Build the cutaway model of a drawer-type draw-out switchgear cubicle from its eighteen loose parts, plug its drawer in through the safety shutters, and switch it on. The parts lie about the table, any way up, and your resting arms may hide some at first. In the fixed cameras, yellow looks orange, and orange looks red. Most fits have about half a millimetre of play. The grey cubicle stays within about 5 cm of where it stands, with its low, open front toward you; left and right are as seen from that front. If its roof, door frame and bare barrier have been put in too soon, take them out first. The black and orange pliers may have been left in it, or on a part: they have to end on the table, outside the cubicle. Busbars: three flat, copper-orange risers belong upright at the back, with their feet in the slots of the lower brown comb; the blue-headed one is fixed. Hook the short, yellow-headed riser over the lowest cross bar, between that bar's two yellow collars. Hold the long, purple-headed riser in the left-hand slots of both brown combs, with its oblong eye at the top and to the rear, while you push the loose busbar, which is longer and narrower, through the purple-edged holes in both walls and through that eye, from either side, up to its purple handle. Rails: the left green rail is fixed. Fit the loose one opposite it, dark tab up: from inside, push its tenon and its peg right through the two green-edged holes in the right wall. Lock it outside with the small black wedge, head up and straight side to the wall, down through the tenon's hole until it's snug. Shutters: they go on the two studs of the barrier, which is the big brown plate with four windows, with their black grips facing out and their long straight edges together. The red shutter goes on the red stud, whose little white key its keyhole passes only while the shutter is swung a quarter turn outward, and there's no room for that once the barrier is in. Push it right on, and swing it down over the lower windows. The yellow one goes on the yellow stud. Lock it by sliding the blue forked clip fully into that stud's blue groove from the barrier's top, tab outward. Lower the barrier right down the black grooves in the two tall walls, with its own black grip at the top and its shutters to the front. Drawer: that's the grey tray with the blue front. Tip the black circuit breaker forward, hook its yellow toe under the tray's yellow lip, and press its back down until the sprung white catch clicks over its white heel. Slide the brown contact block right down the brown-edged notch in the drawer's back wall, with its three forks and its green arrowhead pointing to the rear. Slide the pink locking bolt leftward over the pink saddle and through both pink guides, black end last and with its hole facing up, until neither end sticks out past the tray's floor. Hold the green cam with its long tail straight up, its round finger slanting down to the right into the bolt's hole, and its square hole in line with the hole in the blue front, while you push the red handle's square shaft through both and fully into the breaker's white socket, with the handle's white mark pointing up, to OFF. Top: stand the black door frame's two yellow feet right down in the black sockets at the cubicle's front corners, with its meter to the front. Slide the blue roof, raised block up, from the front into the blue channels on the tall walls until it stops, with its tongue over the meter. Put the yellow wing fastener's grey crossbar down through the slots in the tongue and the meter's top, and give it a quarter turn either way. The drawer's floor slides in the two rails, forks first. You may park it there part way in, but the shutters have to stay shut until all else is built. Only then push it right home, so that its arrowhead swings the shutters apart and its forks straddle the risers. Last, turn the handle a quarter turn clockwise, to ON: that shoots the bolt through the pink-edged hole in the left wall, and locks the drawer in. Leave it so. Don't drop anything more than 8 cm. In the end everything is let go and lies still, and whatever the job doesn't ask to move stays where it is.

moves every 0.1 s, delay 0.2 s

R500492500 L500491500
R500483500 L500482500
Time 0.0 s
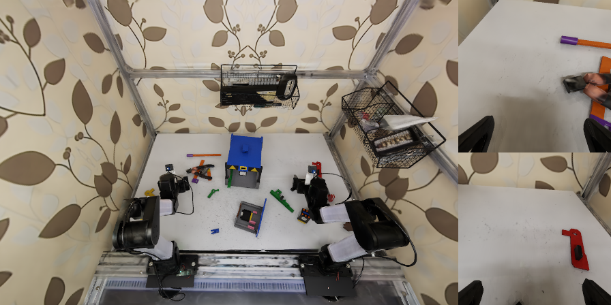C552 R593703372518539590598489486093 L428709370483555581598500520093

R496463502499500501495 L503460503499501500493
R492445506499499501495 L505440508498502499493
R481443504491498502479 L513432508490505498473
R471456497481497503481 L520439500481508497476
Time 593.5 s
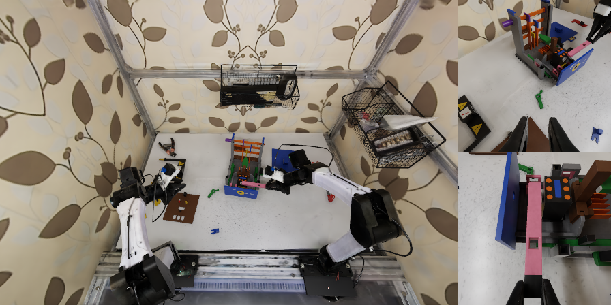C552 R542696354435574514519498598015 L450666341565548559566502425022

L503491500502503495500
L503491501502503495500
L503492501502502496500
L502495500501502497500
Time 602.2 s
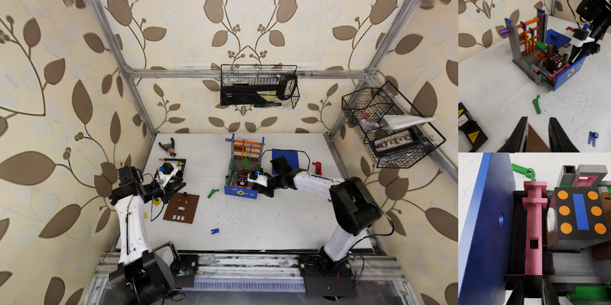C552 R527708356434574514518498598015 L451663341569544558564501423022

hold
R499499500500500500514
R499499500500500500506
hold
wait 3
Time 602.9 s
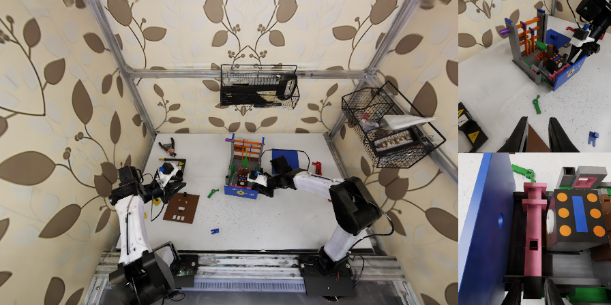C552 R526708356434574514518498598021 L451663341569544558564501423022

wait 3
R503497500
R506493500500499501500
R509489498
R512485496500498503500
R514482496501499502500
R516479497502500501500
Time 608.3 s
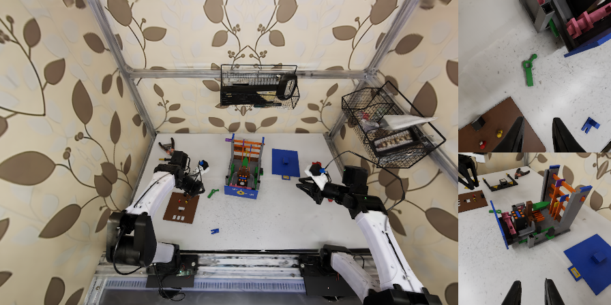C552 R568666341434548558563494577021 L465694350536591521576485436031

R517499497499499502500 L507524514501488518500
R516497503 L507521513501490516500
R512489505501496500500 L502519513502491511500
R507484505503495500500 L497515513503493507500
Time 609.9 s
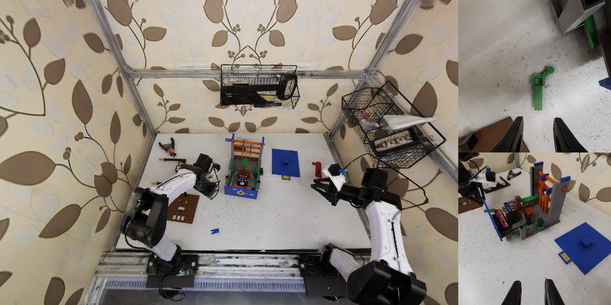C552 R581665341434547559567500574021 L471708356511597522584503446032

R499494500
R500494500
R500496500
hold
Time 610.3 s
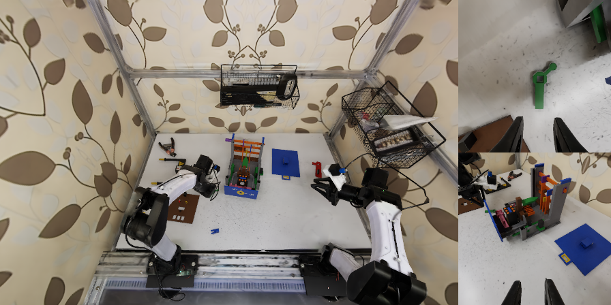C552 R581664341434546559566499575021 L471709356510597522584503447032

hold
hold
hold
L502507502
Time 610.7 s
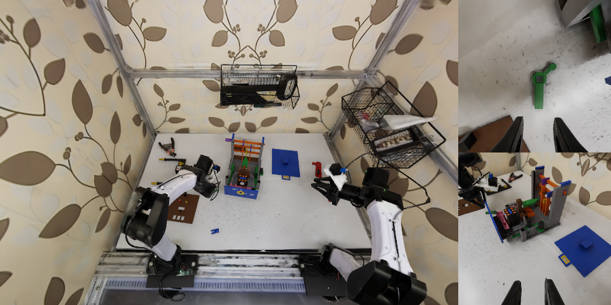C552 R581663341433545559566500575021 L471709355510597522584503446032

L504515504
L504520505
L504520505
L504515507
L504511508
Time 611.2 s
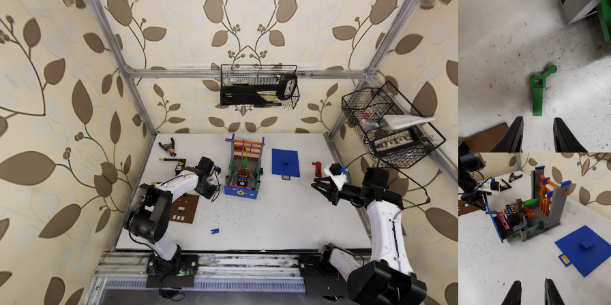C552 R581663341433545559566500575021 L472715355510597520584503446032

L503509507
L502509506
L502506504
L502506504
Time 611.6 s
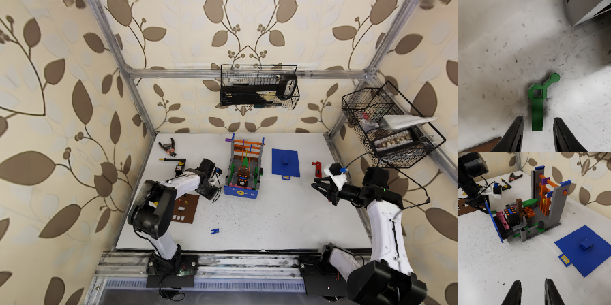C552 R581663341433545559566500575021 L472718357510597521584503446032

L502507503
L501507502
L500507501
L500504502
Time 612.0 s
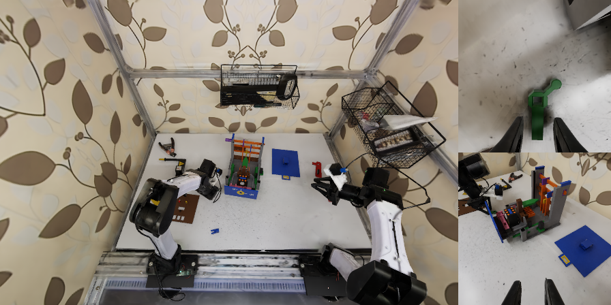C552 R581663341433545559566500575021 L473720358511597522584503446032

L500502502
L500501501
hold
hold
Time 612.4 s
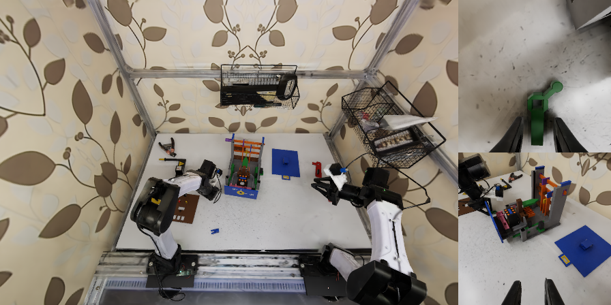C552 R581663341433545559566500575021 L473721358511597522584503446032

hold
L500501501500499500468
L500501501500500500468
L500500501500500500487
L500500500500500500490
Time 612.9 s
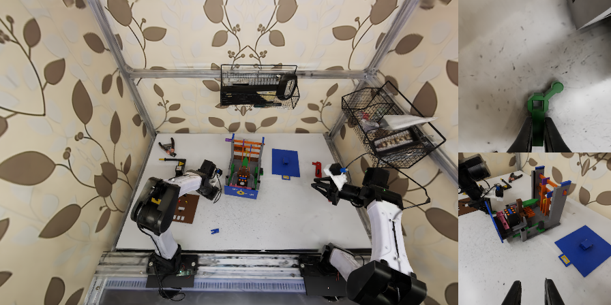C552 R581663341433545559566500575021 L473721358510597522584503447011

L500500500500500500490
L500500500500500500490
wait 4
R501495498501500499500 L500495500
R501490496502500498500 L500489500
R501478490505500496500 L500481500
R500468484507500494500 L500473500
R496462476508500492500 L503466503502501498490
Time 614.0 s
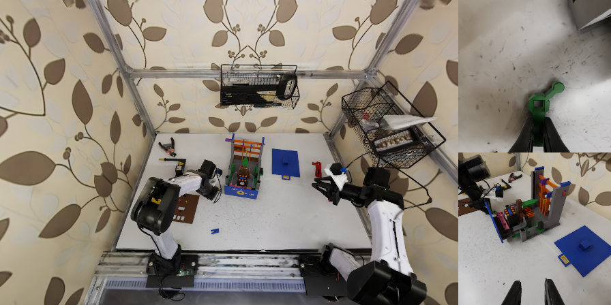C552 R581661341434545560566498575021 L473721358510597521584503446011

R492461470507499492500 L505462505505502497490
R490465467506499492500 L507462505505503496490
R493480475502499495500 L505471503504503497490
R486480469500499495500 L512458506508508494490
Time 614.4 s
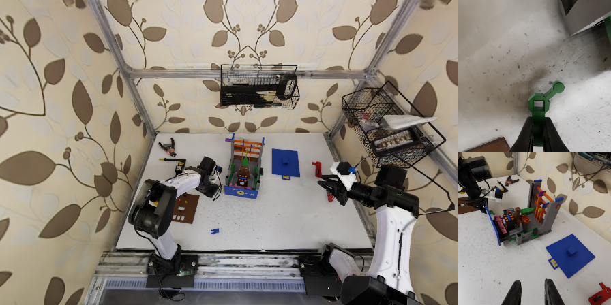C552 R581647334439544566566483573021 L473714359511597523584503447011

R479476461499498495500 L519444507512512490490
R477481466494498498500 L523433508515515488490
R478495475487498502500 L524431508516515487490
R482509485481498506500 L522441503513515489490
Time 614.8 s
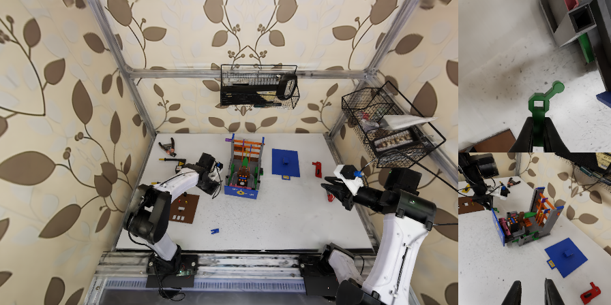C552 R576637325441544567564475573021 L476703361517594530581504442011

R487515494477500508500 L521447499512515490490
R488514497476502507500 L521447497513516490490
R489511498479502506500 L520449497513515491490
R487510499479504505500 L529452500515515490490
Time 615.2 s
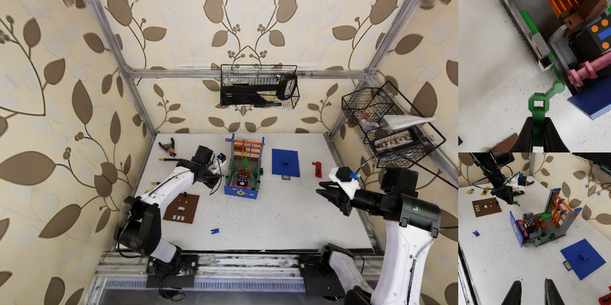C552 R569639321433551555560493580021 L481690362529588538574504433011

R486509501478505505500 L539458503517517489490
R489507502482505504500 L535466503515514490490
R490506503483507503500 L539474507515513490490
R489505503484507502500 L542481509515511490490
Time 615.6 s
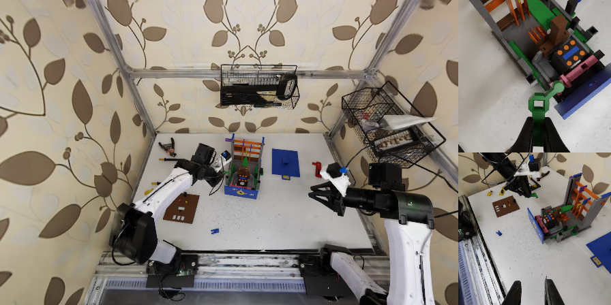C552 R564641319429557542558513581021 L489682361540582542565507424011

R485505501483506502500 L549487509515511489490
R484504502483507502500 L551495506514511489490
R483504503482508502500 L551497504513511489490
R482502503483508502500 L550494503513510488490
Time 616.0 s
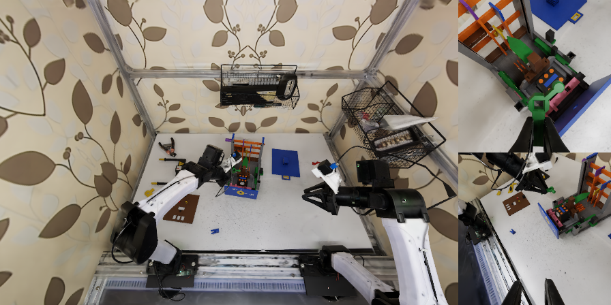C552 R558643318428562532558529576021 L502681362549574546557512419011

R479501501483510502500 L551490501514509486490
R475500500482510502500 L550489499514509486490
R478499500485510502500 L543489498512508487490
R475498499483512502500 L542487497512507487490
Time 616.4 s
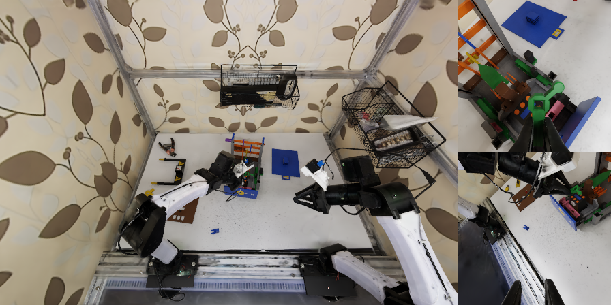C552 R551645315427566520559545568021 L516685360559567545549515414011

R470497496481514503500 L542487494512507486490
R476496498486512503500 L532486495510506488490
R477500509488513501500 L529486494509505488490
R476506519487513500500 L529485494509505488490
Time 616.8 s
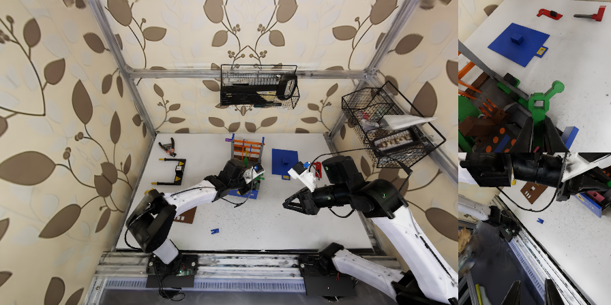C552 R541646311428568508561558554021 L528686356568558544542517411011

R483511529492509499500 L523485496508504490490
R494514539497507499500 L516487498506503492490
R503515545502504498500 L507486502505501494490
R504508533505501500500 L504486504504500495490
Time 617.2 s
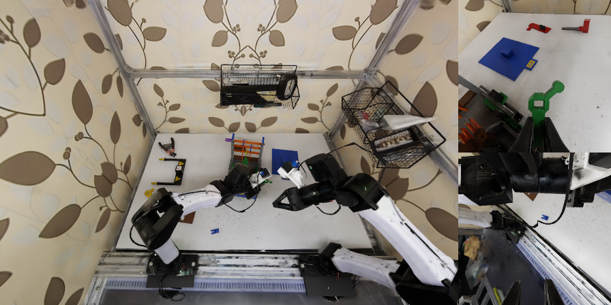C552 R537652317431572505568562539021 L534686353573552543540519410011

R505508529506497501500 L503488503503500496490
R508509531506496502500 L502489503503500496490
R512514538505497501500 L502490503503500496490
R508512529505496501500 L502492501502500497490
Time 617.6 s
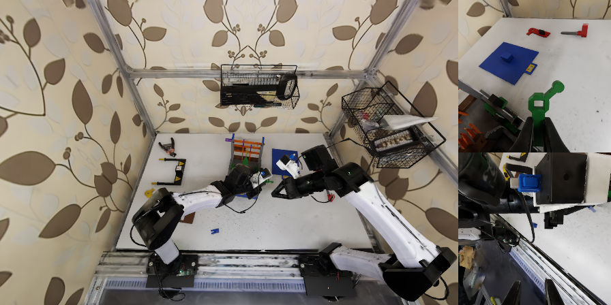C552 R540656328432573507570562535021 L534685354574550544540519410011

R509511526506495502500 L501494500
R513509527507495503500 L500496499
R519514533505496504500 L500497499
R513512525504496503500 L500498499
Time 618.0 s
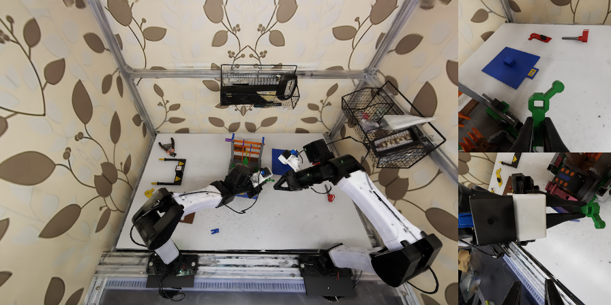C552 R545661337432573507570562535021 L535683354575548545541520411011

R513511523505496504500 L500498499
R514509520507496504500 L500498499
R516510522506497505500 L500498499
R515513521505498504500 L500498500
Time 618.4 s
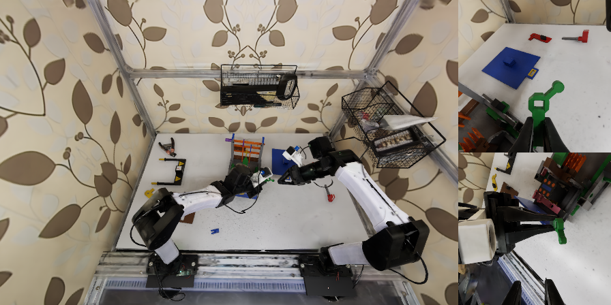C552 R551666345430571507569564535021 L535683354575548545541520411011

R508510514504497503500 L499498500
R499509508504497502500 L500498499
R492509504503497502500
R490511502502497502500
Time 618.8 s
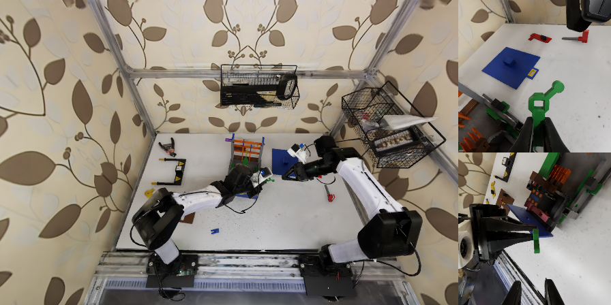C552 R555669351429569509567564536021 L535683354576547545541520411011

R489511501
R488510501
R489510501
R489511501
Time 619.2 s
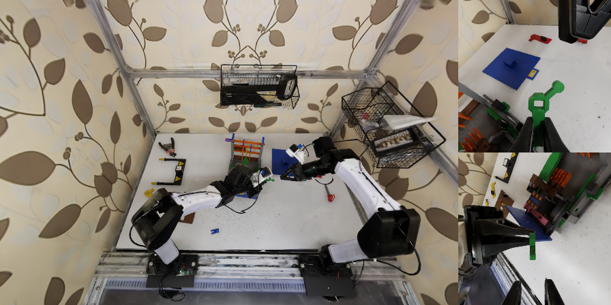C552 R553671352428568510566564539021 L535683354576547545541520411011

R491511500
R493509500
R495507500
R496507500
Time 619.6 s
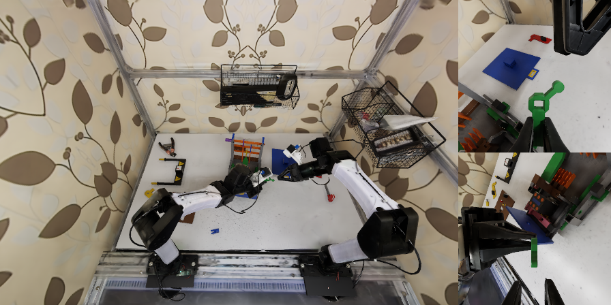C552 R551672352427568510566564539021 L535683354576547545541520411011

R496507499
R496507498
R497506498
R499503499
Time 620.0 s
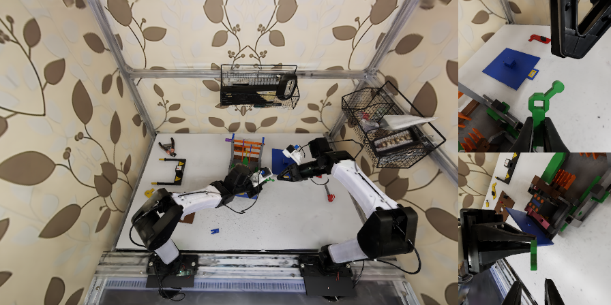C552 R550673352427568510565565539021 L535683354576547545541520411011

hold
hold
hold
R495504500
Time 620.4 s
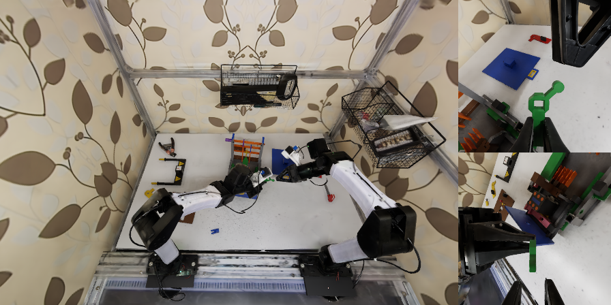C552 R550674352427568509565565539021 L535683354576547545541520411011

R491507501500499500500
R488510502
R489509504501499499500
R491508505
R493506505
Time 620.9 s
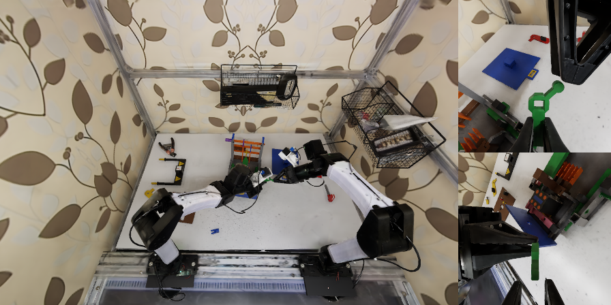C552 R547677352427568507564566540021 L535683354576547545541520411011

R495507505
R497507505
R497507505
R497506505
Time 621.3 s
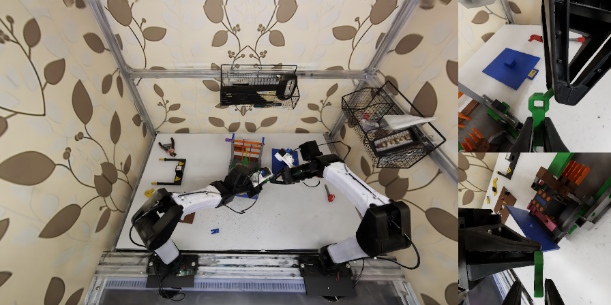C552 R544678352426567506563566540021 L535683354576547545541520411011

R498505505
R499505504
R501504504
R501503503
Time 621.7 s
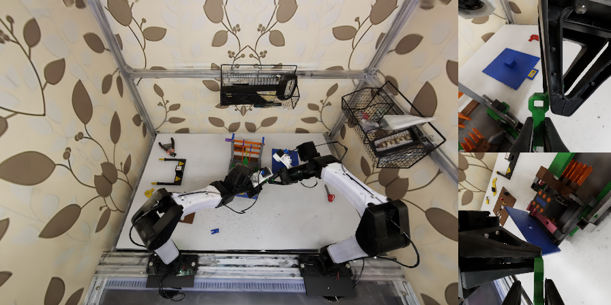C552 R542680352426567507563566540021 L535683354576547545541520411011

R502502503501501498479
R502502503501501498479
R501501502501500499492
R500500502501500500493
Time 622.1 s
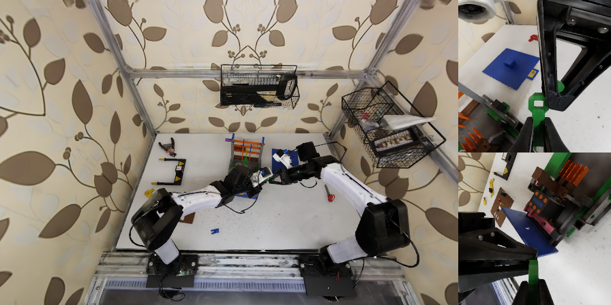C552 R543680353427568507565565540008 L535683354576547545541520411011

R500500502501500500493
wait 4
L500500501500500500514
L500500501500500500514
L500500500500500500512
hold
R501500498
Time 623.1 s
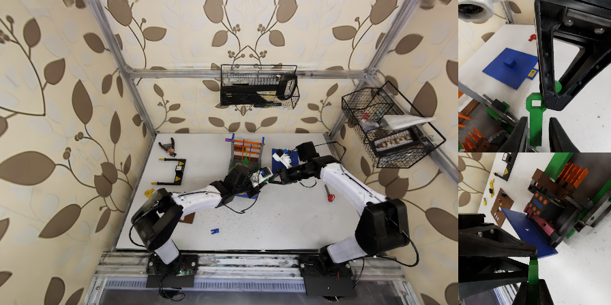C552 R542680354427568508564565541008 L535683354576547545541520411023

R501500498
R501500498
R501500498
R501500498 L497498499
R501500498 L494495498
R501500498 L489492495500502500500
R501500498 L486490492
L486490493
L488493494
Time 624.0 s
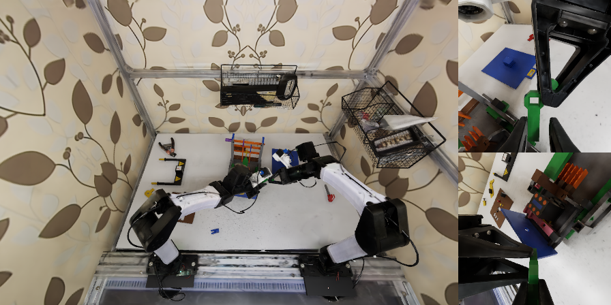C552 R542681353427568508565565540008 L533681353576547544540519410023

L490497494
L490499494
L489498495500500502500
L489497495
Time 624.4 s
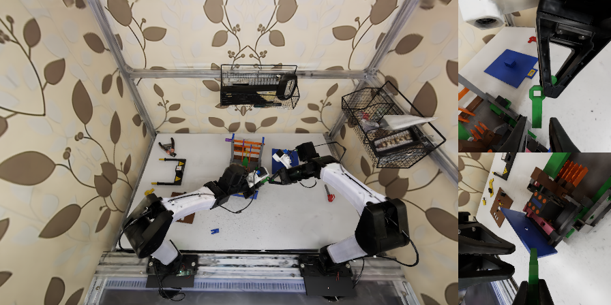C552 R543681353427568508565565540008 L530679351577547544540519410023

L490496496501499501500
R500498500 L493499497
L495500499
L496501500
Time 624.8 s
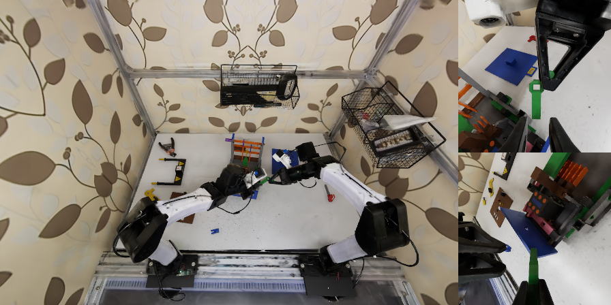C552 R543681353427568508565565540008 L528678350577546544540519410023

L496500501
L497500501
L497500501
L497500501
L497499501
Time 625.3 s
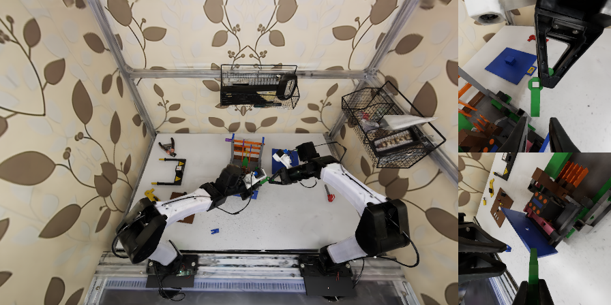C552 R543681353427568508565565541008 L528678350577547544540519410023

L498500501
hold
hold
hold
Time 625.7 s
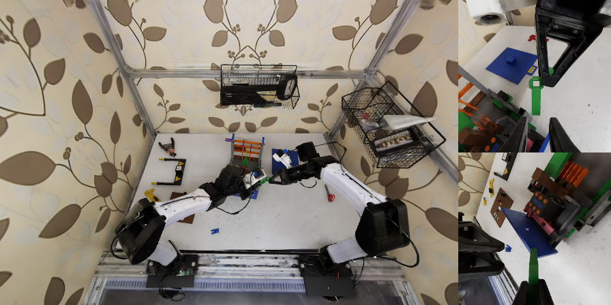C552 R543681353427568508565565541008 L527678350576547544540520410023

L494499500498502503500
L489497500495505506500
L479489496491509508500
L475479491488514509500
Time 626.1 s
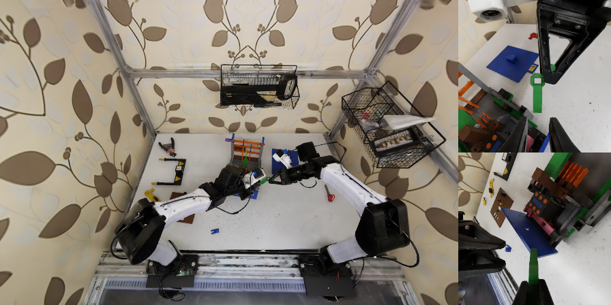C552 R543681353427568508565565541008 L526679350575549544540520410023

L472472481485516507500
L471474471483517506500
L476483466482516505500
R497494495503498501493 L477484462481515503500
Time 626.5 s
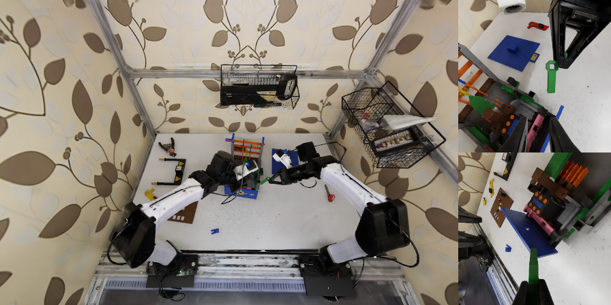C552 R543681353427568508565565541008 L515670352573559534532514406023

R493489490505497503493 L478480461481514500500
R490485487507495504493 L477476462482513498500
R483477477511491507493 L476465457482513495500
R478469471514488509493 L475458452481513493500
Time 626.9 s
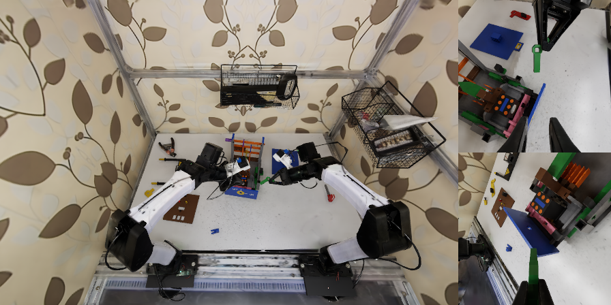C552 R542678351426567509563564543008 L507666346573566518523501403023

R476464463517486512493 L475452447480512491500
R477460460518485514493 L476449444479511489500
R480465462517485514493 L482453444480509488500
R483470465515486513493 L488457446480508487500
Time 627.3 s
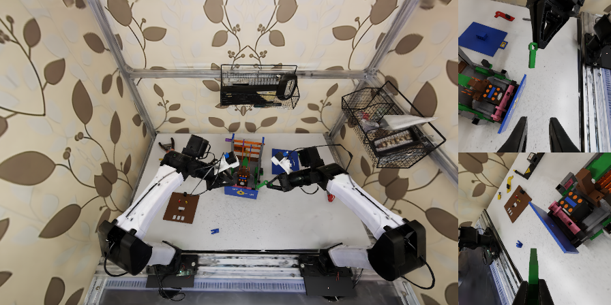C552 R536669339420560510553560560008 L498653337577563504516487402023

R485477472512487511493 L494464453482506488500
R487478470512487511493 L507478465487505491500
R488476467513486511493 L519492475490504493500
R490479471511488510493 L521500484493503495500
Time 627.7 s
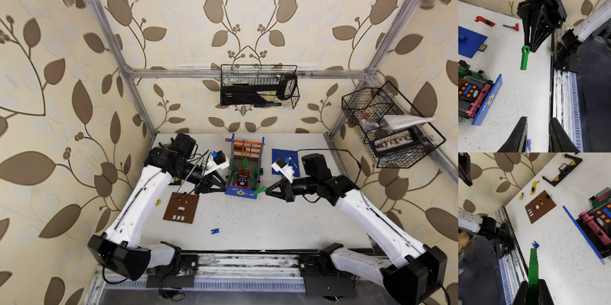C552 R533661329414550508539556573008 L493644326582557494511475404023

R488477475513487512493 L517500491493502495500
R485478479513486512493 L510496499495500496500
R487484485510488510493 L507495500496500496500
R484484494511489510493 L506495498496501497500
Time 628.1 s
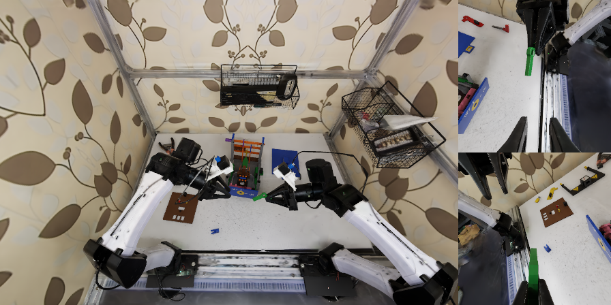C552 R530655319409542503525550583008 L497645322583556491509471405023

R482485500511489510493 L505496497496502497500
R480486502511489510493 L505496496496502497500
R482489503509490508493 L505496496497502497500
R485489504508492507493 L504497497497502498500
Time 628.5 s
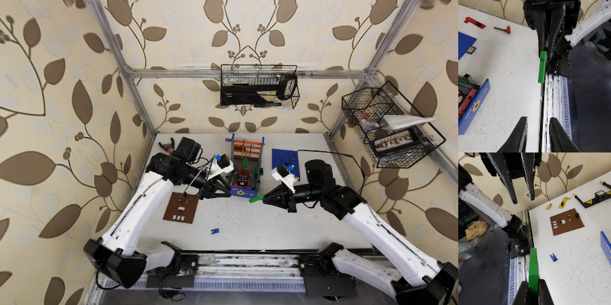C552 R526651318406535498514544589008 L498645322583555491509470405023

R486489503508493507493 L502499499
R486488503508493507493
R487488503508493507493
R487489503507493507493
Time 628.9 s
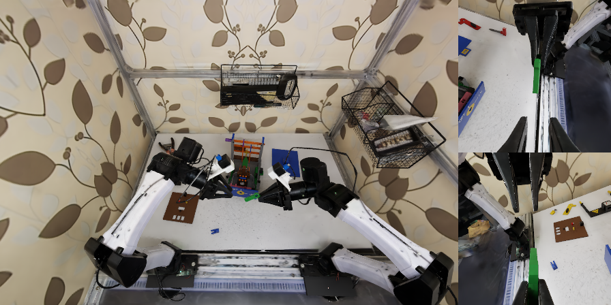C552 R523650319405531495508539592008 L499644322584553488507467406023

R488489503507493506493
R490489502506494505493
R492490501505495504493
R494489501504496504493
